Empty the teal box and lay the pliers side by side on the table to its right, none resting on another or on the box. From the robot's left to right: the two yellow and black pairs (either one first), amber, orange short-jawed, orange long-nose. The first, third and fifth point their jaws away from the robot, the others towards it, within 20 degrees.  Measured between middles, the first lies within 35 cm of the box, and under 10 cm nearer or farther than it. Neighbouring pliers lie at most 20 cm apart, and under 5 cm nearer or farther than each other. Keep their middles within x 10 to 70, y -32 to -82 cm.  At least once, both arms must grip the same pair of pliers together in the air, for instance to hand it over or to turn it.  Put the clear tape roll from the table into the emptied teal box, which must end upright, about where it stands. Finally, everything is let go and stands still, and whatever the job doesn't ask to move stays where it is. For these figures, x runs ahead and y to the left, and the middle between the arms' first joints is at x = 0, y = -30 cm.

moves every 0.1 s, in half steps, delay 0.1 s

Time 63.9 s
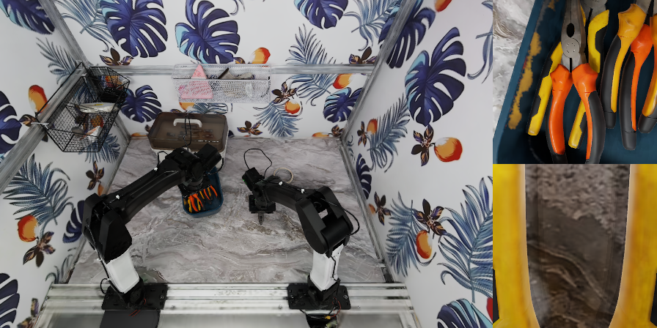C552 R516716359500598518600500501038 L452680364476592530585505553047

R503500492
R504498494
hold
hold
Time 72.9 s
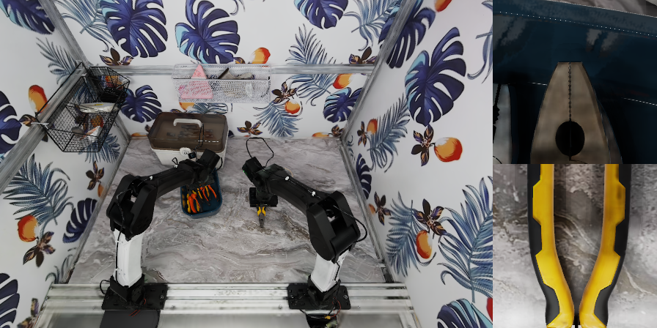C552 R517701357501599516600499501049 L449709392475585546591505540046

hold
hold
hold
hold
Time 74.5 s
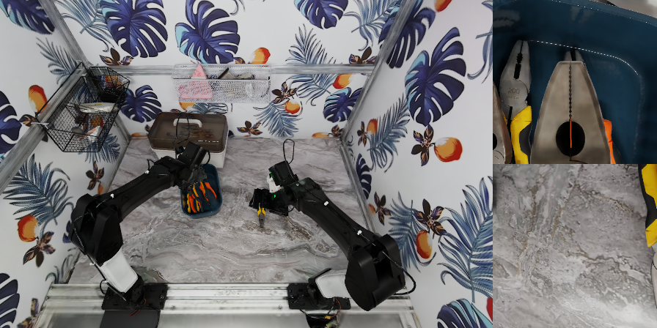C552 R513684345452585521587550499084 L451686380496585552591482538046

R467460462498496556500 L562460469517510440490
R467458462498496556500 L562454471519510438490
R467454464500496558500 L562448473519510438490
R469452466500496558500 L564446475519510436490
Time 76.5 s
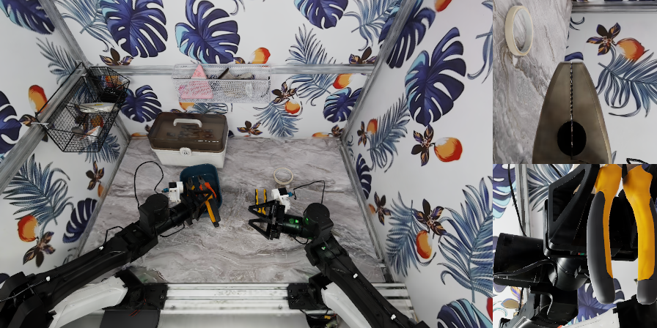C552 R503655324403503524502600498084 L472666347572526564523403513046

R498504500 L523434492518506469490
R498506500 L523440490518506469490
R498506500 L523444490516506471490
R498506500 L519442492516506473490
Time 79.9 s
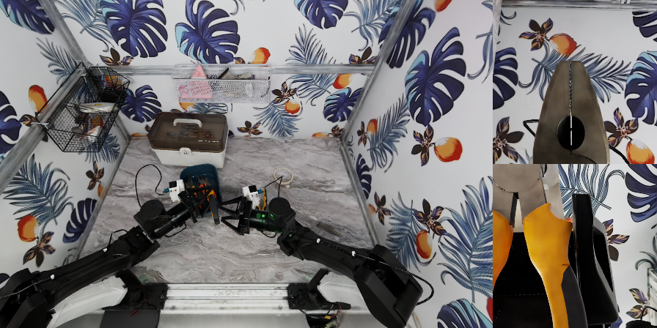C552 R480662329402506521505600495084 L474657347575505566503400504047

R473462512507502508500 L513500487502508502490
R473464514507502508500 L513500487502508502490
R477464512505502508500 L515500485502510504490
R478468506505500508500 L519502481502514504490
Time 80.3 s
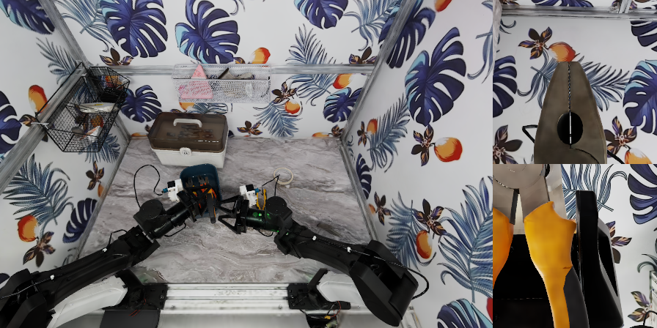C552 R478661330402505521505600496084 L473656348573505568502400504047

R478470500505500508500 L522502476502516504490
R480472500505498508500 L524504476500516504490
R482472499502498506500 L526504476500516504490
R484474497502496506500 L526506476500518504490
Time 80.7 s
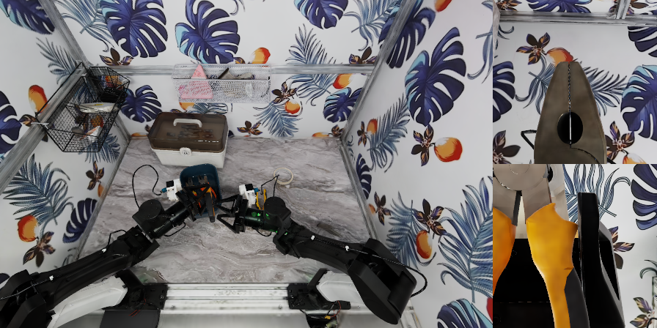C552 R477661331403504523504600497084 L472656348572504569502400504047

R484474497502496506500 L526506476500518504490
R484474497502496506500 L526506476500518504490
R484474497502496506500 L528506476500518504490
R484474497502496506500 L526506476500518504490
R484474497502496506500 L526506476500518504490
R492474495502498506508 L526506476500518504490
R497472492502498506508 L526506476500518504490
R503472488502498506505 L526510474500518506490
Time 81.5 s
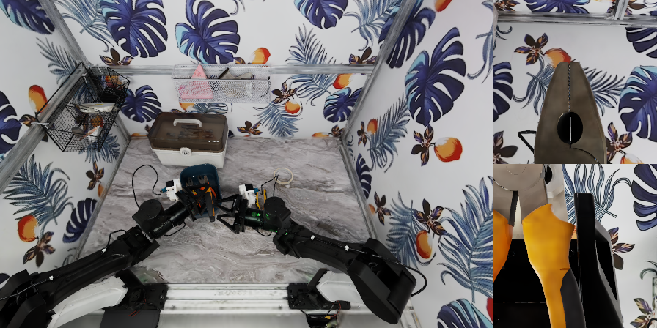C552 R477661331403504523504600497088 L472656348572504569501400504047

R509472485502500506500 L526514474501518508490
R511470485502500506500 L524514476501516508490
R513470489503502508500 L519516483501514508490
R513472493503502508500 L511516489498508506490
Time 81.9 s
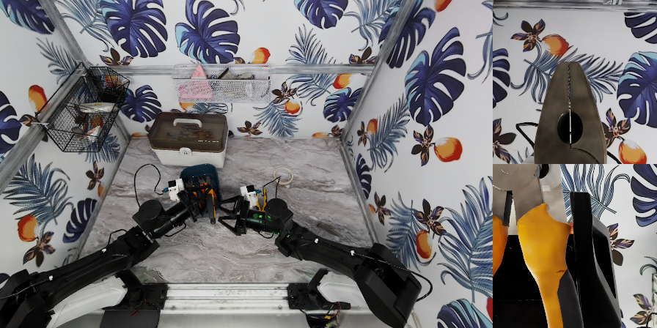C552 R478660329403504523504600497092 L475655346576503565502400502047

R512480495500502506500 L500512502
R512486497 L487500513500490500490
R510490497 L485494517500488498490
R510494499 L485494515500490496490
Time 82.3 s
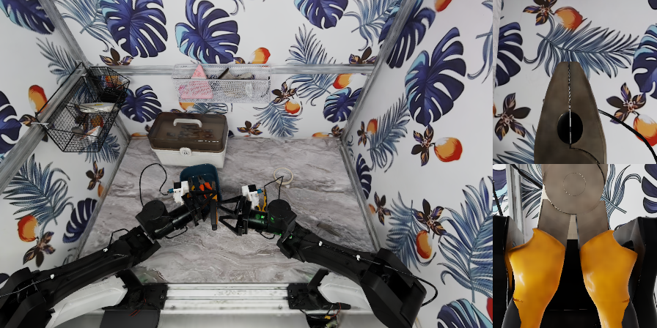C552 R479657328403502523502600499092 L477657343580507559506400503047

R508496501 L489494513500490496490
R506496502 L491494509500492496490
R506496502 L493494509500494496490
R506496502 L494494504
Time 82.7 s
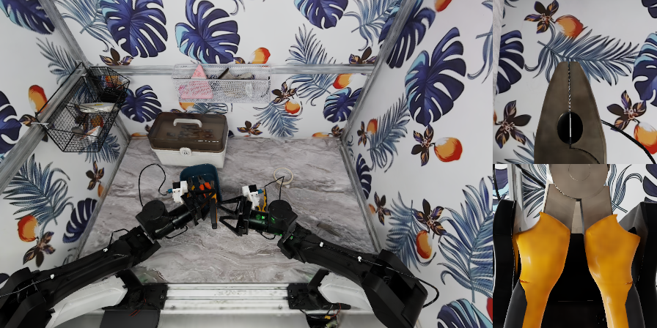C552 R480657328403502523501600499092 L477658344579507562506400504047

R504496502 L498494502
L498494500
L500494498
L500494498
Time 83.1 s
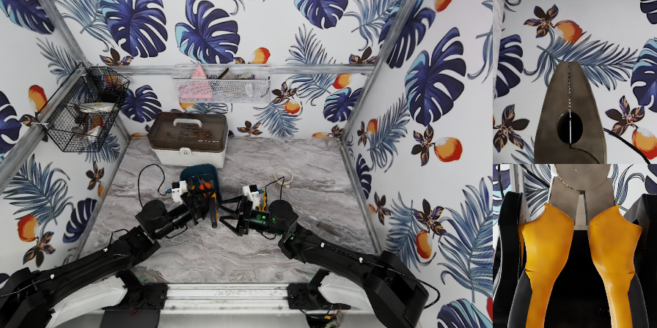C552 R480657328403501523501600498092 L476657345578507562505400504047

L500494498
hold
hold
hold
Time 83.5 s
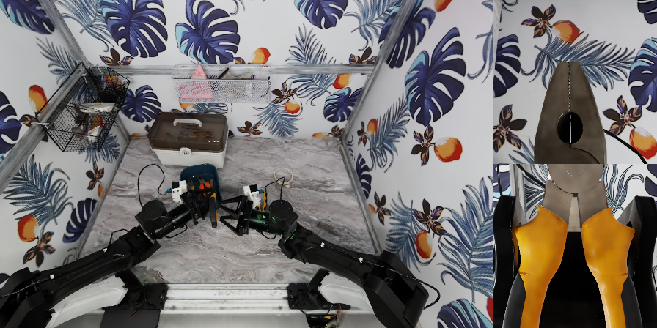C552 R480657328403501524501600497092 L476657345578506562504400504047

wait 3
R484494501
R472490502
R464488505500498502500
R468482506
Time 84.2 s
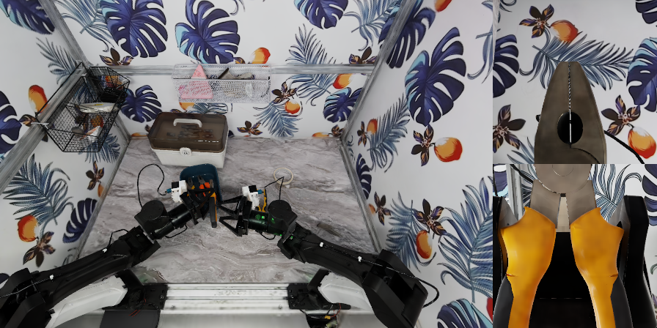C552 R479658328403502523502600497092 L476657345578505562504400504047

R473476510502502506500
R475470510505502508500
R473468510505502508500
R477468510505502508500
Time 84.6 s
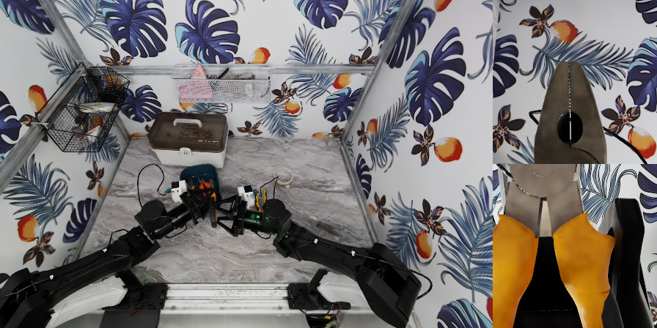C552 R476658328403504522503600495092 L476657345578505562504400504047

R483476509505502508500
R487484509502504506500
R489490511502504504500
R491488509502504506500
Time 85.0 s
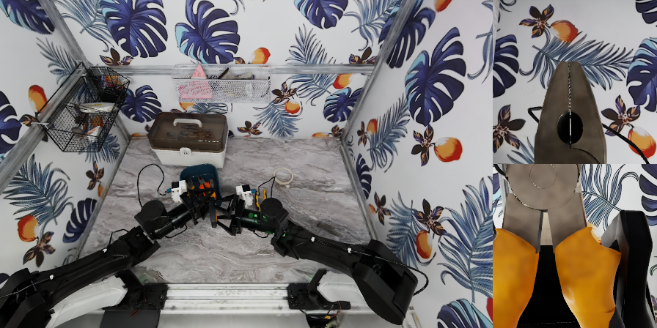C552 R474658329403504523503600494092 L476657345578505562504400504047

R490486507502502506500
R492486505504502506500
R492486503
R492486503
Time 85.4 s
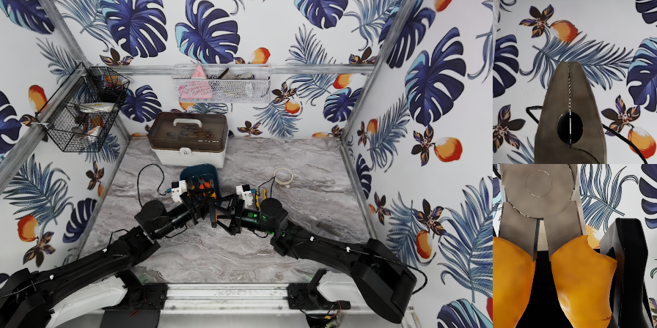C552 R474658329403503524502600494092 L476657345578505562504400504047

R492488503
R492490503
R494490502
R496488502
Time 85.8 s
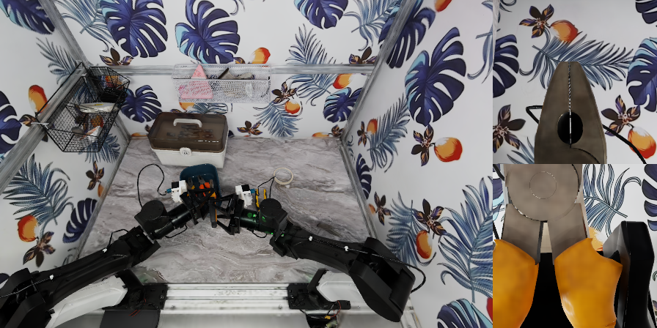C552 R474658330403503524501600495092 L476657345578505562504400504047

R498488502
R498490500
hold
hold
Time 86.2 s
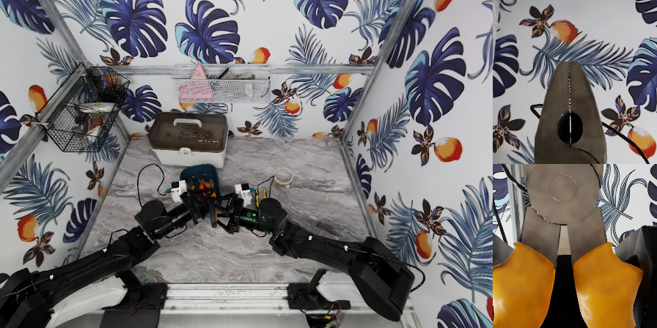C552 R473657330403501525500600496092 L476657345578505562504400504047

hold
hold
R500500500500500500460
R500502500500500500460
R500502500500500500460
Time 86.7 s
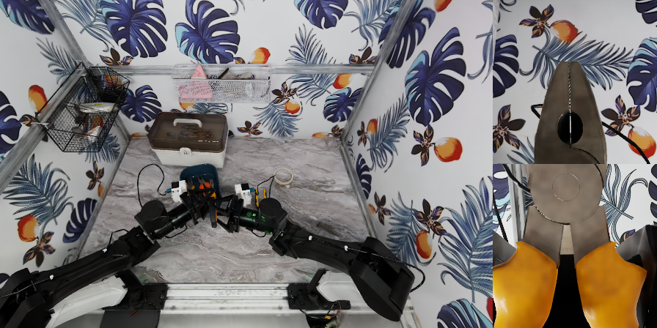C552 R473657330403501525500600496065 L476657345578505562504400504047

R502504500498500498460
R502504500498500498460
R500504500498500498460
hold
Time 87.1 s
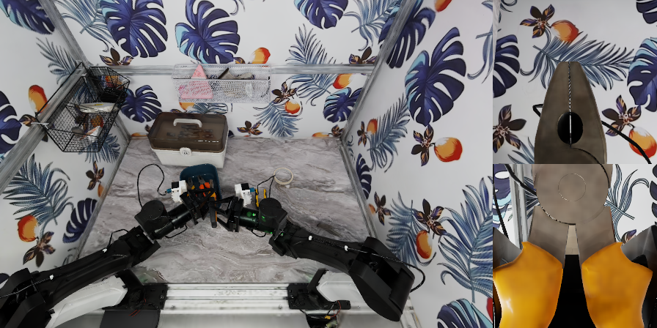C552 R473657330403501525500600496057 L476657345578506562504400504047

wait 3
L500500500500500500538
L500500500500500500538
L500502500500500500532
R502484500504500506490 L502514502
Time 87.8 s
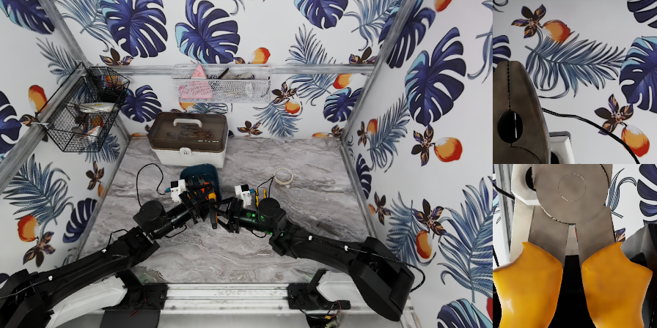C552 R473659330403504525503600493057 L476655344578503563502400502082

R502484500504500506490 L502514502
R502484500504500506490 L502514502
R502484500504500506490 L502514502
R528488496506500502490 L479514486496500506500
R556492494506500500490 L457514469497502508500
R574508496507500485490 L433522465497502516500
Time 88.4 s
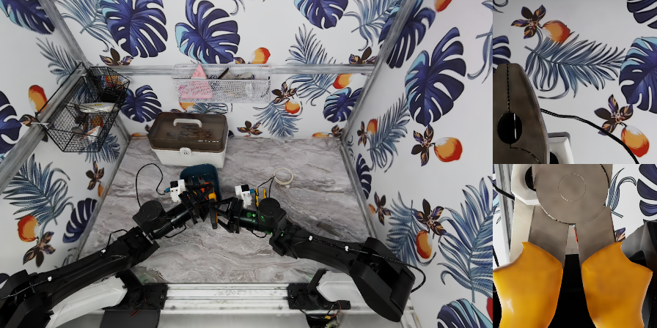C552 R473659330403504524503600493057 L476655344578503563502400502083

R581530504506500471490 L425540466496504528500
R569552509505498458490 L431574483490508547500
R561570509504494448490 L439596493483512562500
R555572512504492444490 L446594496483516566500
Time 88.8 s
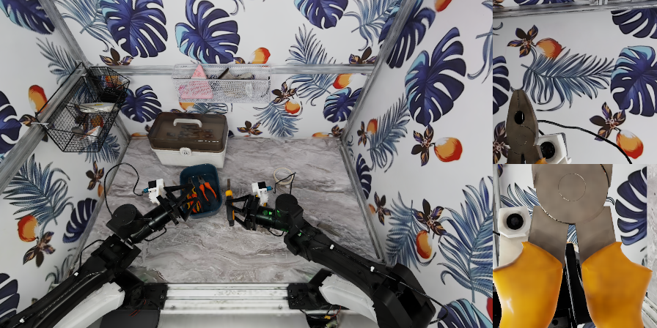C552 R488660333406514530513599496057 L460650342574503567509401495083

R553562514506492443490 L451580494485522565500
R555556512508490445490 L451576490487524563500
R555558512508490445490 L449576490487524561500
R557564514506490443490 L449574486487524559500
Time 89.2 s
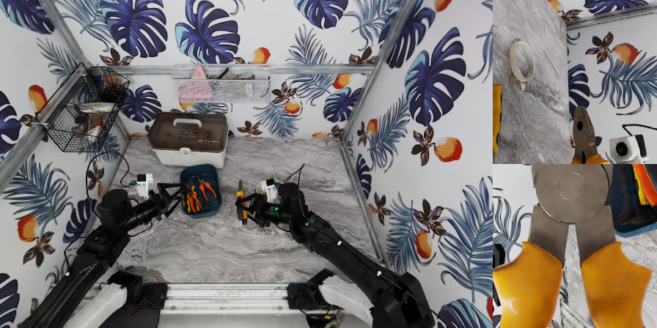C552 R497669337413538532539592496057 L449656346570527566538408497083

R559568513504492442490 L449568486489524559500
R561566515505494441490 L447564484491522559500
R564562517505494441490 L445562486490522557500
R566560521505496441490 L443558484490520557500
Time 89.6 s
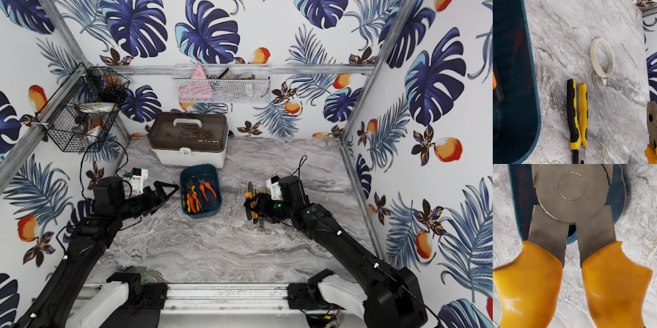C552 R505678341427560532563578498057 L439663350562548562563422498083

R568560523505496441490 L439554489492520557500
R568558523505496441490 L437554489492518557500
R570558523504498442490 L433556491493516559500
R570556527504498444490 L433554493491514559500
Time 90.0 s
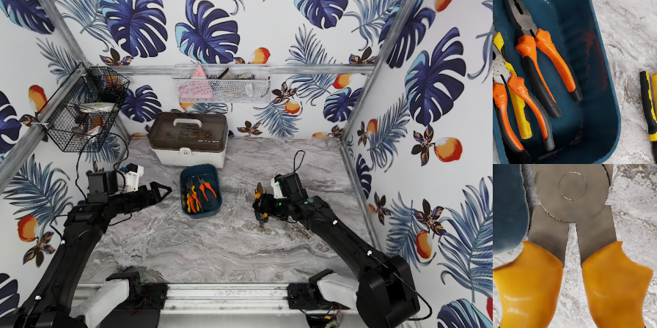C552 R514686346446577534582557500057 L429668352550563559581442493083

R572554529504500444490 L431552495491514559500
R572554529504500442490 L429548495491512559500
R572552529504500442490 L425548496490512557500
R572554529504500442490 L425546496490510557500
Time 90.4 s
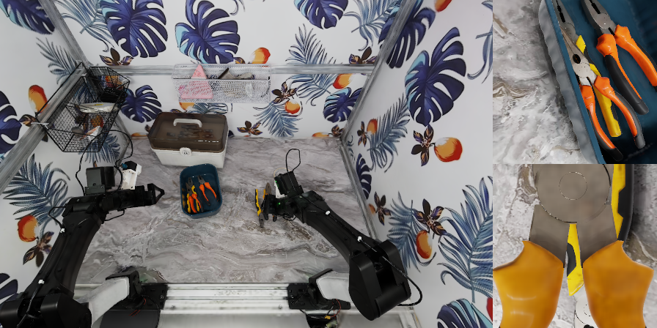C552 R523695350468588536594534501057 L418673355534574558593466489083

R574556528504502442490 L426546498492510557500
R564558525504502452490 L441538495492510547500
R552556522505502461490 L455530493493508537500
R541554515504500470490 L469524492492506525500
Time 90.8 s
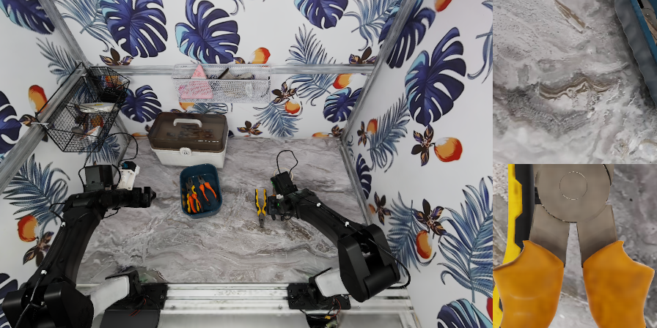C552 R532703355490592538599510500057 L408678357516580557598490486083

R532554504500500478490 L479522492491504517500
R526550498499500484490 L485522491491502513500
R522542496497500488490 L489520491491502509500
R518534495497502490490 L491518489492502507500
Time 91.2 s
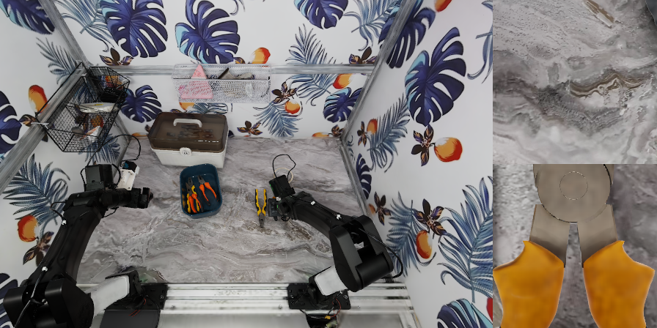C552 R534709356497592540600503501057 L405679357510582557599499484083

R515532493497502490490 L495518486492502505500
R517532489495502490490 L497516486492502503500
R519536488493502490490 L501518486490502501500
R519532486493502492490 L501518484490500501500
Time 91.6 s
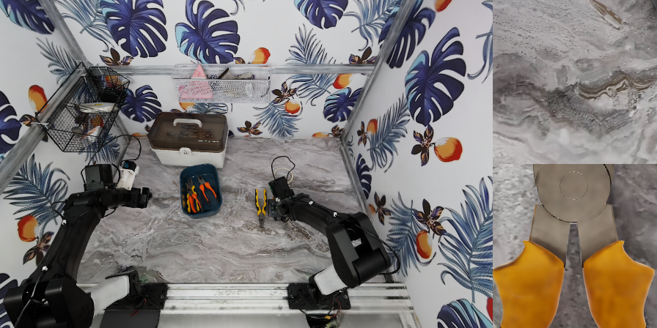C552 R534712357498591541600502501057 L404679358508581558599502483083

R517532487493502492490 L501518484490500499500
R517532485493500492490 L501518484490500499500
R515528485493500492490 L503518486490500499500
R517524483493500492490 L503514488492500499500
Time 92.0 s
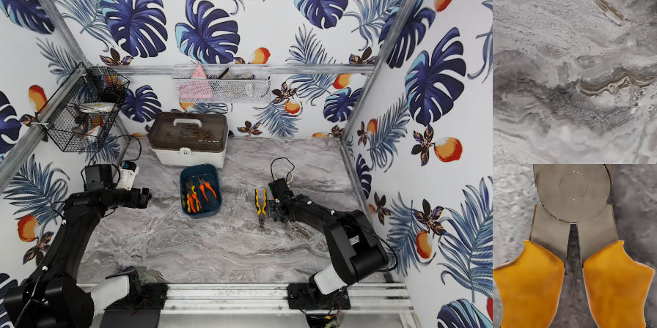C552 R534714358498591542600502501057 L404679357508582557599502483083

R517522483493502492490 L501510490
R517520485493502492490 L502508494
R517520485491502493490 L502506496
R517520483491502491490 L502504498
